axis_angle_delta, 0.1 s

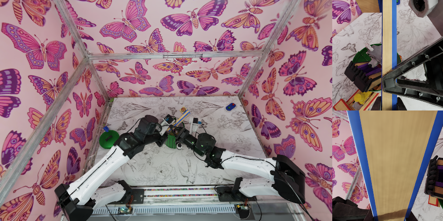R 264 38 272, 67 74 -1, 28 -27 -92, 31. L 249 67 272, 53 -59 -60, -78 -61 -9, 17. Camera -105 73 888, 62 0 -78, -2 -100 -1

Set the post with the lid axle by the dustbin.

right position: 0.0 0.0 -0.2; rotation: -0.74 0.67 -0.04 0.4; gripper: 0.0
left rotation: 0.30 0.95 -0.02 0.5; gripper: 3.1
